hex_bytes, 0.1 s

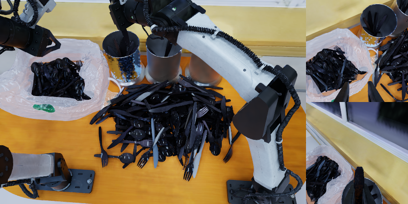R -114 390 520, -63 39 67, 73 1 68, 10. L -279 424 421, 30 80 52, 88 -1 -48, 26. Camera 711, -2 87 49, 100 2 0

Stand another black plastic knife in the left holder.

7F880380B7FA7F87FEFFF800800800800800800B8D
